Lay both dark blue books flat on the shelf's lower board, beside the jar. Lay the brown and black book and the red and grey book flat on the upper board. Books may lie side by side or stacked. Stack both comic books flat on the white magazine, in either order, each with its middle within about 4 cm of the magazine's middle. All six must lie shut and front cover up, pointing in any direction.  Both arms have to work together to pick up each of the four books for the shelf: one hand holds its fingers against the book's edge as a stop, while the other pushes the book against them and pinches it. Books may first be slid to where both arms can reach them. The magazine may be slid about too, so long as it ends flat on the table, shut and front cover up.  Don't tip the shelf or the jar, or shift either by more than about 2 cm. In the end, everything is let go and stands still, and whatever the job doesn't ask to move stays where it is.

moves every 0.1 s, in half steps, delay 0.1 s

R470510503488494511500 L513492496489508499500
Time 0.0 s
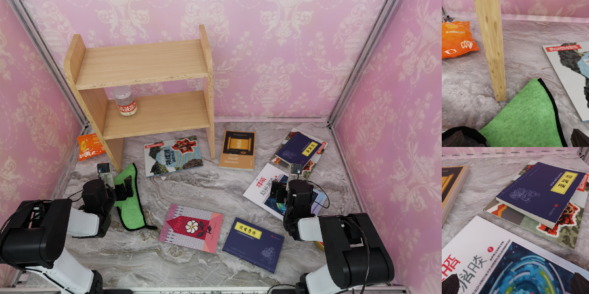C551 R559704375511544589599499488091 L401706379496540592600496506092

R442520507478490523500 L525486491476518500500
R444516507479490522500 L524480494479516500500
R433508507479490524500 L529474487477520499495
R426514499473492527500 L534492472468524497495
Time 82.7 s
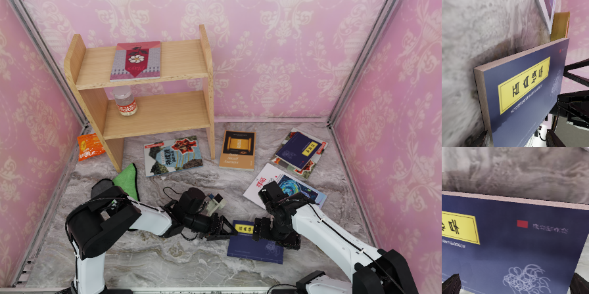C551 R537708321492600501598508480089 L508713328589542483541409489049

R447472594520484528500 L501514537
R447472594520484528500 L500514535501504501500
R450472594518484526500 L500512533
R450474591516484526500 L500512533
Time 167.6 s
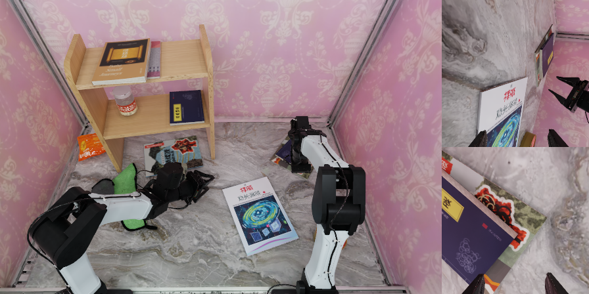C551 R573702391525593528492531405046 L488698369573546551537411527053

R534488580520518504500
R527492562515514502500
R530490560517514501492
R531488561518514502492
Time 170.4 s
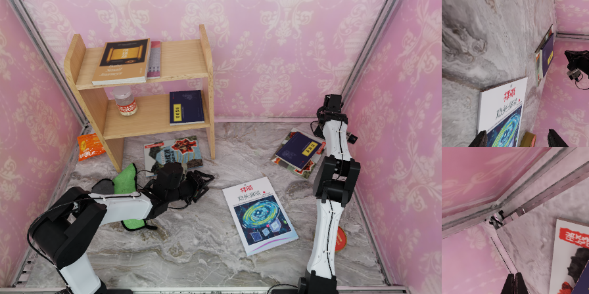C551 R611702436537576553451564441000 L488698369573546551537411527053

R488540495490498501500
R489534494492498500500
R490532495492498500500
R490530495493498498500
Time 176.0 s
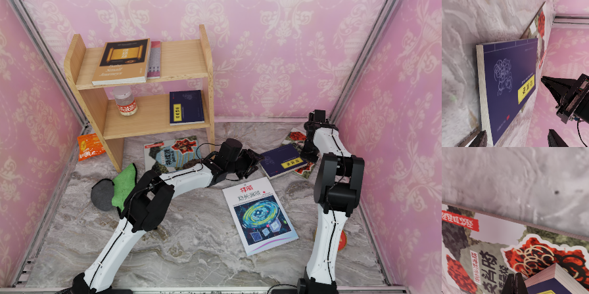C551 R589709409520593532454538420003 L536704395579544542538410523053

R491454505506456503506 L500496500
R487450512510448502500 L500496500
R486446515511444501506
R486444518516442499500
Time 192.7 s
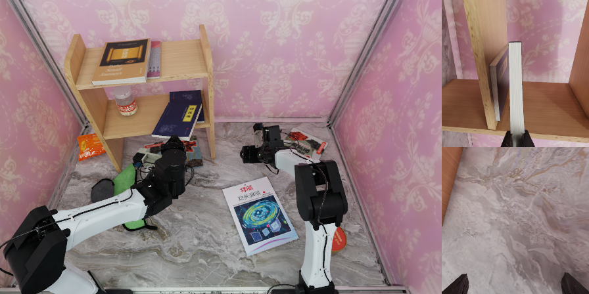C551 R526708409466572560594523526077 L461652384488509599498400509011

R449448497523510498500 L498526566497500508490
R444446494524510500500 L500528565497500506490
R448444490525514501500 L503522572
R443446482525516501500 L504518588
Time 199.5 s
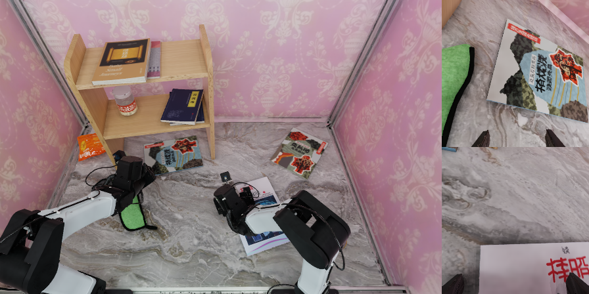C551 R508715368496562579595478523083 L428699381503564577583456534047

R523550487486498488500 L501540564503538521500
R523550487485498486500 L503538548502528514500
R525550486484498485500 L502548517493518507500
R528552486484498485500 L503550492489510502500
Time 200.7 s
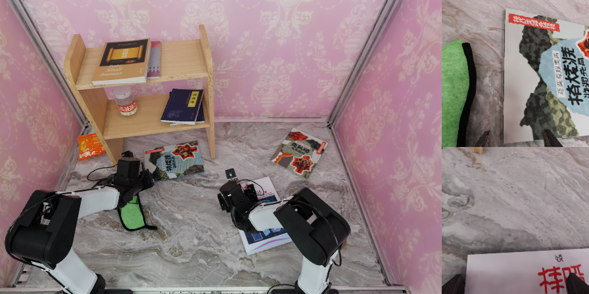C551 R512715373497561580596480519084 L425712384506571570593471521046

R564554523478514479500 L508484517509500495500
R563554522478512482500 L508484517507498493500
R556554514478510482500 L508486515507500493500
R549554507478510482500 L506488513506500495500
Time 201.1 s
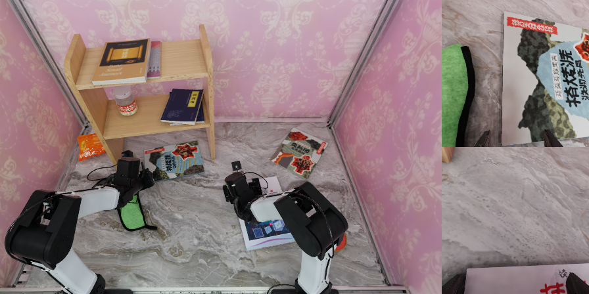C551 R517715380503561579597480512084 L425711384506570572593470521046

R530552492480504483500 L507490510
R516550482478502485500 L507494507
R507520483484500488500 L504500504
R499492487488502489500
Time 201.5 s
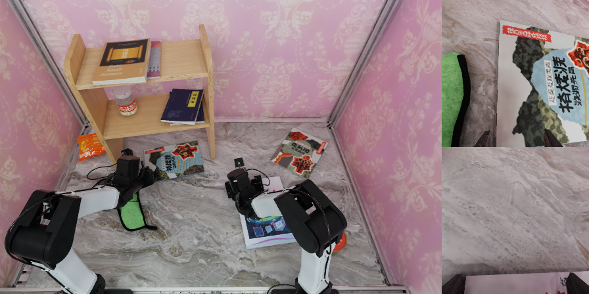C551 R519715382505562578597480510084 L426709386507567574592468520046

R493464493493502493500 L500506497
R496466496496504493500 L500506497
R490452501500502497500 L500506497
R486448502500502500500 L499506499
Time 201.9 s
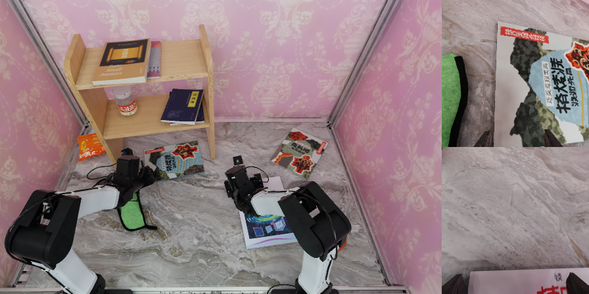C551 R519712381506563577597478510084 L426709386508567574592467520046

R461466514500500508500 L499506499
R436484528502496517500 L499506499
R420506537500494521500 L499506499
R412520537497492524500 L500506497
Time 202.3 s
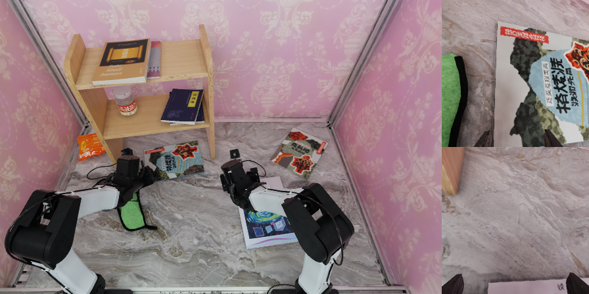C551 R513705384503561579598482510084 L426709386508567574592467520046

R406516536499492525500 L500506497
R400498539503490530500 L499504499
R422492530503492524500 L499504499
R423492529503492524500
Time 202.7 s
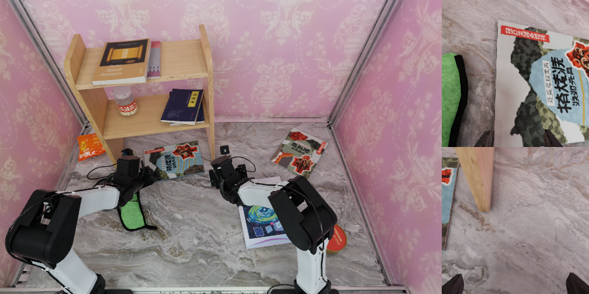C551 R501706389493561579599493514084 L426709386508567573592467520046

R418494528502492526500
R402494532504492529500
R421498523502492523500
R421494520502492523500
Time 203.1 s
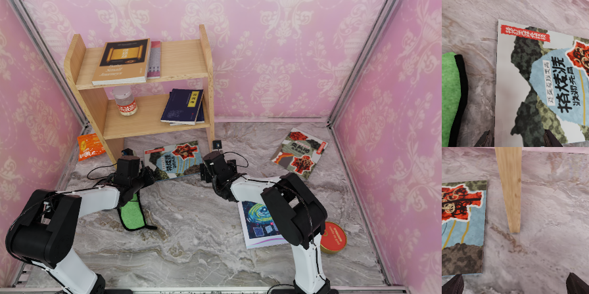C551 R489703394483557581598505517084 L426710386508567573592467520046

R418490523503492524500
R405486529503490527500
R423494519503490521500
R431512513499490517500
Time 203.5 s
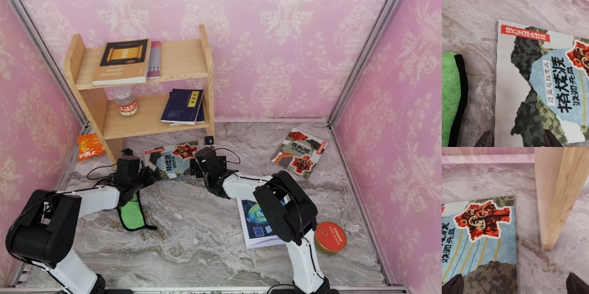C551 R479700398474552581597515521084 L426710386508567573592467520046

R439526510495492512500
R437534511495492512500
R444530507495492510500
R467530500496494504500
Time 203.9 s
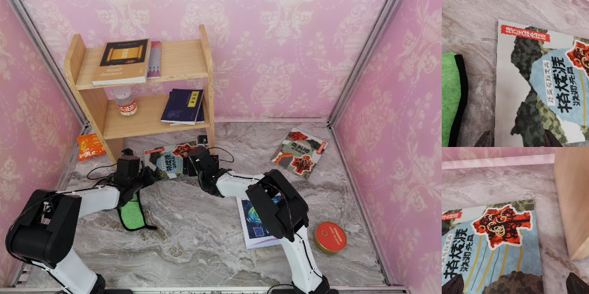C551 R473702399470552580595520522084 L426710386508568573592467520046

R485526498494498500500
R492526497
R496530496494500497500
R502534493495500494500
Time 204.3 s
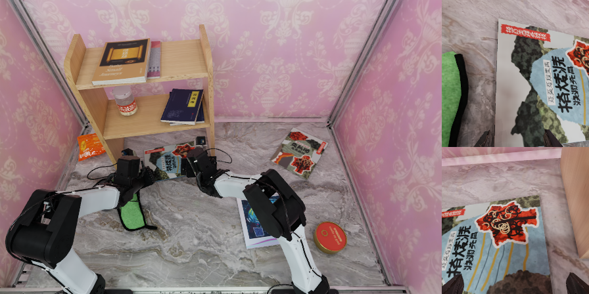C551 R472703399469552580595521523084 L426710386508568573592467520046

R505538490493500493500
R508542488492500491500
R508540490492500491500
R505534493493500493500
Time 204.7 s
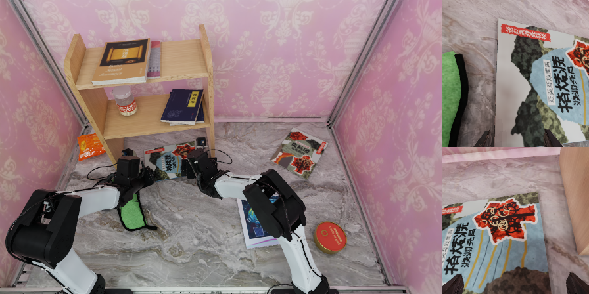C551 R472705398470554579595520523084 L426710386508568573592467520046

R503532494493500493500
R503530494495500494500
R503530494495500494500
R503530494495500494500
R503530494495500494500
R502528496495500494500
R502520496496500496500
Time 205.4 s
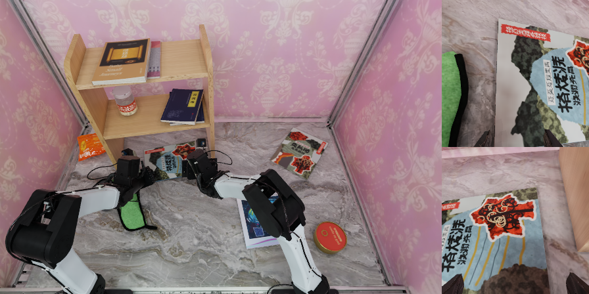C551 R472707397471555578596519522084 L426710386508568573592467520046

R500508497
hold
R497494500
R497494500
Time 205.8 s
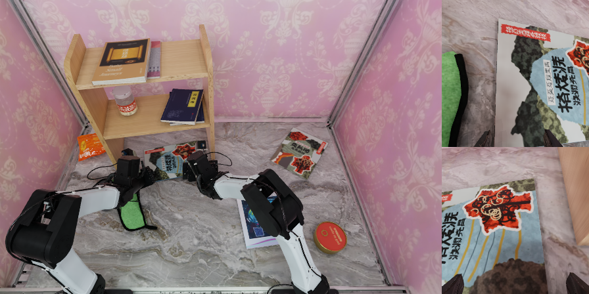C551 R473709397472557577596518522084 L426710386508568573592467520046

R497494500
R499494501
R499496501
R499496501
R499496501
R499496501
R499496501
R492508526503498500500 L497510527503498500500
R483522547504496502500 L494520554504496499500
R483524556 L494520559506496497500
R486520547503498503500 L492506553509498498500
R498512537 L492496536510498499500
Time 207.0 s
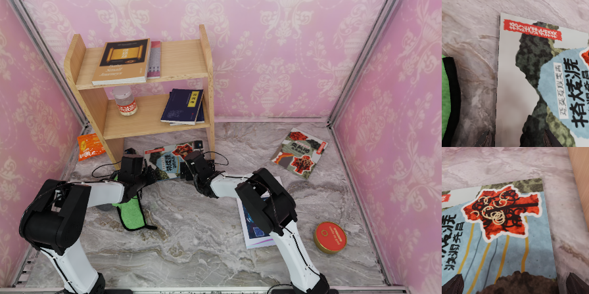C551 R470714401472557577596517523084 L426716391506570571592469523046

R498508531503498503500 L496500528507500499500
R499510523 L498508515
R501516516500498500500 L497514508503500500500
R491514508499496501500 L504516502500502497500
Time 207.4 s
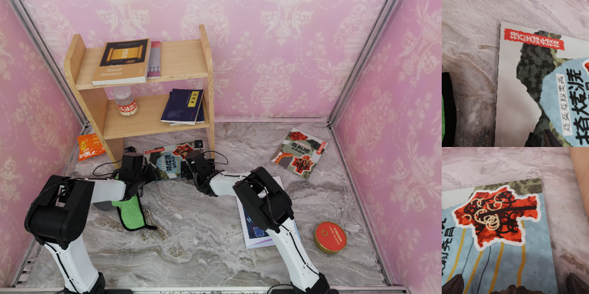C551 R470715403472556578596517523084 L426716394506568573592468522046

R484518501497494503500 L514518498497504497500
R475520493496492504500 L522520494496506496500
R471524486493490504500 L530522492495508494500
R467528481490490504500 L532522490493508493500
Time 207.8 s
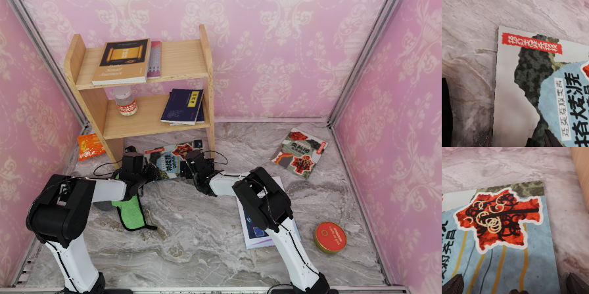C551 R469715404471555578596518523084 L426716395506567574592467522046

R463530477487488504500 L537524488490510492500
R468530464486488502500 L538526471488510492500
R469530450484486503500 L542528457486512491500
R475518436488488505500 L544520444489510491500
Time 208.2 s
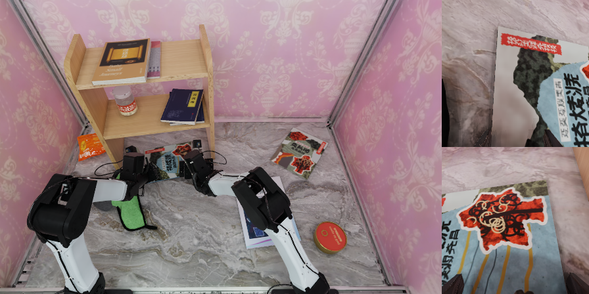C551 R468715404471555578596517523084 L426716395506566575592467522046

R483508424491490505500 L545512430492510491500
R491508406488492505500 L550510415492510491500
R494508403488492505500 L551510411492510491500
R498508402490494507500 L553510412492512491500
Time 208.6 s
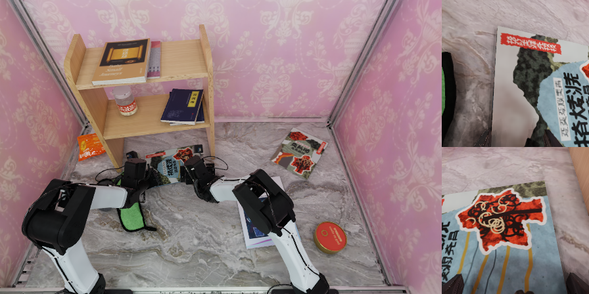C551 R471716395473555579596517522084 L429716386505567574592468522046

R502508404491494508500 L555510415493512490500
R508508404491496508500 L557510417493512490500
R511510404491496508500 L558510415493512490500
R516510405491498508500 L559508417494514487500
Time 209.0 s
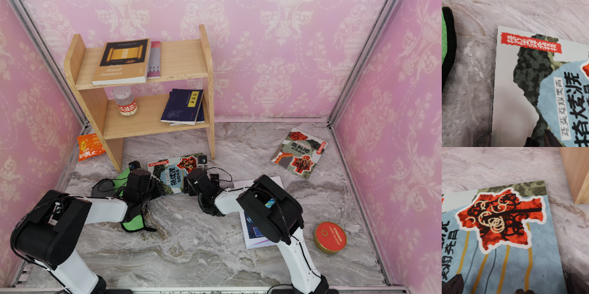C551 R475716385474555580597516520084 L433716377507567574593468520046

R519510405490500509500 L562508417494516487500
R523510406490502509500 L564510418492518488500
R527510408490506509500 L565510420492520488500
R532512410490508509500 L565512420491522490500
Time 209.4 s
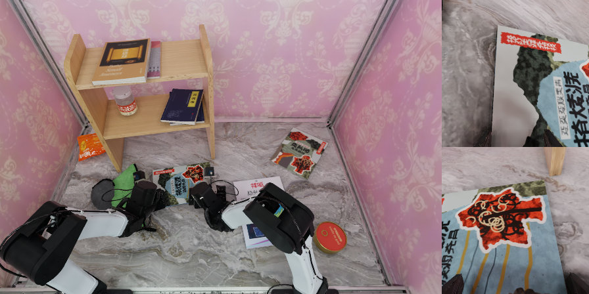C551 R483716372478554581597516515084 L440716365511566574593468515046

R534514410488512508500 L565514420489524491500
R537518410487514506500 L563514424489528491500
R541522411486516505500 L563514427489530491500
R529522431487512504500 L551514440489526491500
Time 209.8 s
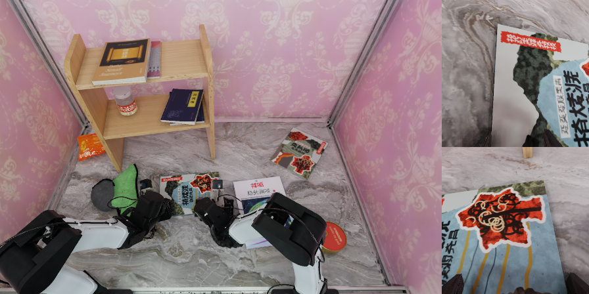C551 R490716360485554583598517507084 L447716357517566573594468508046

R528522432487514504500 L553516442488530492500
R525522429487516504500 L553518439486536491500
R522522429484510501500 L548518440488536492500
R516524440483506499500 L542518446486534494500
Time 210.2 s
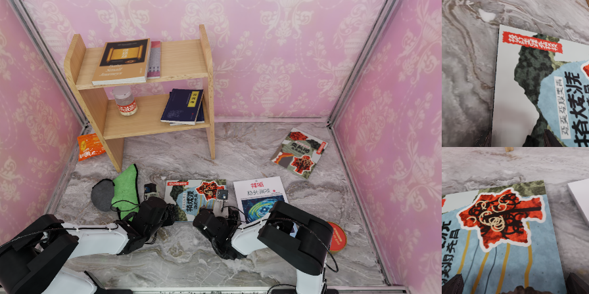C551 R493716351491554584599517499084 L451716353522566572595468501046

R516524461485504498500 L528518456488524495500
R517524474488502495500 L515518465489516499500
R525522483488502492500 L499518472490510501500
R536520489489502488500 L483518478491506505500
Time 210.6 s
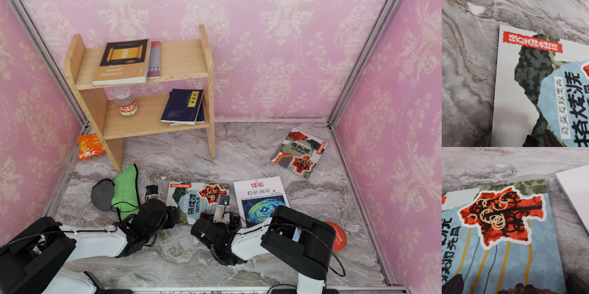C551 R494716349494554584598517497084 L452716352524566571595468499046

R543516488489502488500 L472518474488504508500
R552510488489502488500 L463518471487504509500
R530480492492500497500 L475486482491504505500
R506450497494498505500 L489452494499504499500
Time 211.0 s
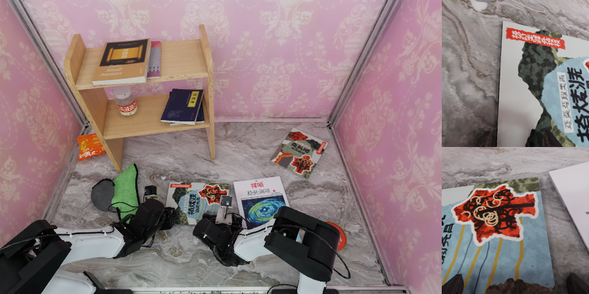C551 R497716348495555583599515496084 L450716351524568569595468498046

R496452501497498508500 L500454497
R494466503497498506500 L506464503
R499488501 L501490499
L499498496
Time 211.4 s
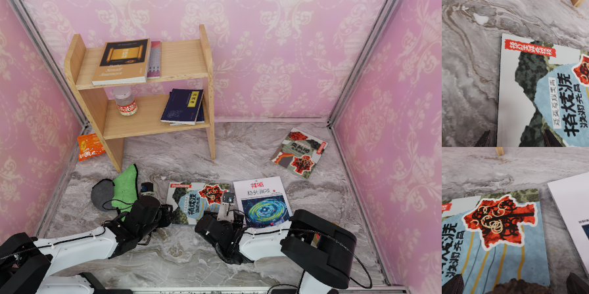C551 R497710348492556583598518497084 L449711350525567569594467498046

R501494501 L500496500
R500492503 L501494501
R500492506 L501490501
R500490506 L503490503
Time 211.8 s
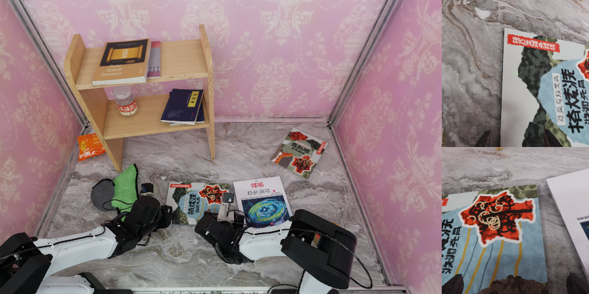C551 R497711348493557582599517497084 L449711350525569568595468497046

R500494503 L503490503
L503494503
hold
hold
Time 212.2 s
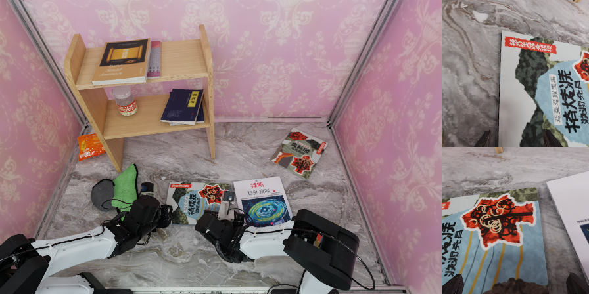C551 R497710348492557582598517497084 L449710350526568568595468497046

hold
R484500509487492501500 L503496497497514508500
R469500517476484503500 L506492495492526518500
R460490533464478508500 L507496496487538525500
R458488538457472509500 L506506495484544530500
R466490534451466509494 L502520490480548532505
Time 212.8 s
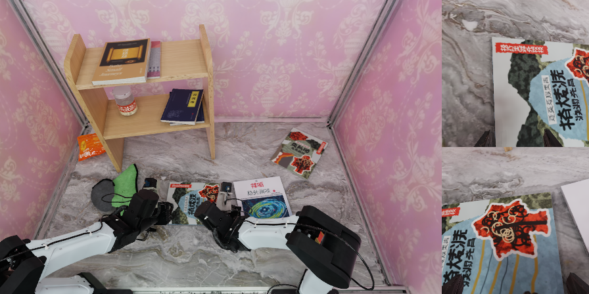C551 R493706355485566574597524499084 L450706352529571564595474485046

R470496524449462509494 L499532484477552534505
R481504512446460509494 L500534482476554533505
R487510501444458510500 L501530483477556529500
R496514493443460511500 L501524483480556523500
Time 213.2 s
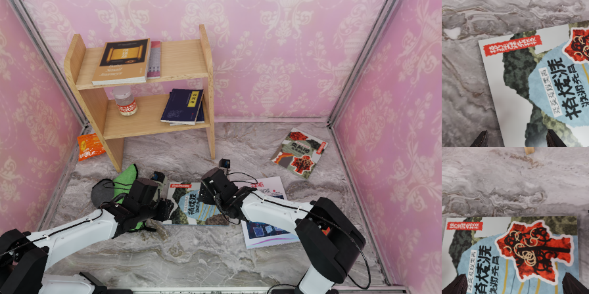C551 R490699364470577557594534505076 L450707353531580551593486465052

R504514486444462516500 L501520483483556520500
R509514481445466517495 L502518482485558516505
R515514475447470519495 L504516483485560513505
R517524468445476517500 L505514485487560509505
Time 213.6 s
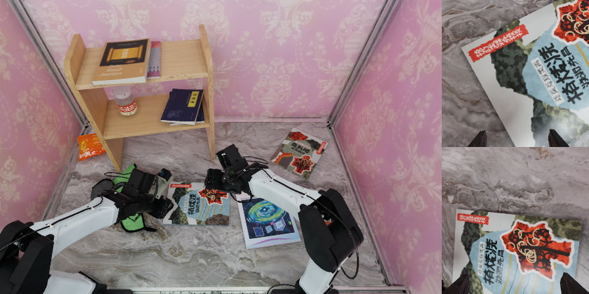C551 R493696367458583537590542507073 L450707354535584541584491446055

R520534463445480514500 L505514485487560506500
R524556454445484504500 L505512485490560501500
R525574447445488499500 L506510486492560500500
R524586438451492493500 L506508489496558496505
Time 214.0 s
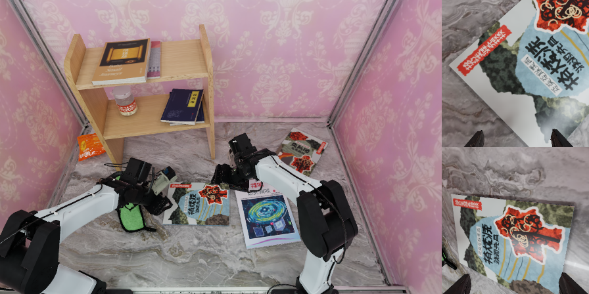C551 R498699366452586516587549501071 L449706355542586529567492426058

R523592430455494489500 L508504490498558491505
R519574440468494491500 L508506488498546491500
R506542468485496495500 L508504490501546489500
R496508496500496500500 L509502492504548486500
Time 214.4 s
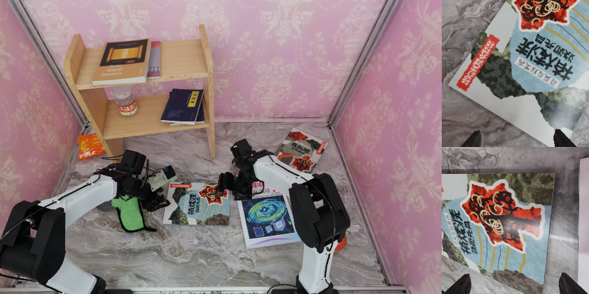C551 R501708359456590501590544494071 L449705357550584520546494411063

R491500502 L506500500507550483505
R491500502 L506498503509552481505
R493502501 L506498500512552478505
R494502503 L506500500513552475500
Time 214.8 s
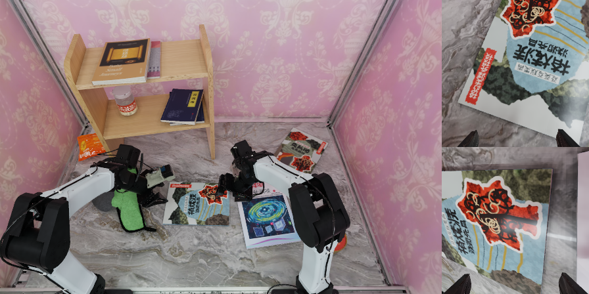C551 R501708360456590501589544494071 L448703361557580516528499404068

R496502501 L503504497513550472500
R496502501 L500508497513548470500
R496502501 L501522486504540472505
R497502500 L502532479494530476505
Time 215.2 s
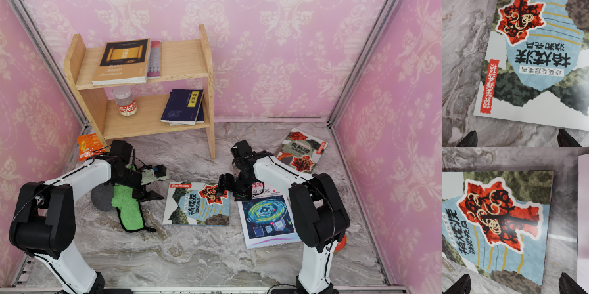C551 R501708360456590502589545494071 L445703365567573510508507401070

L506534473487522480500
L506530473485516481500
L507522475485512484500
L507520475485508486500
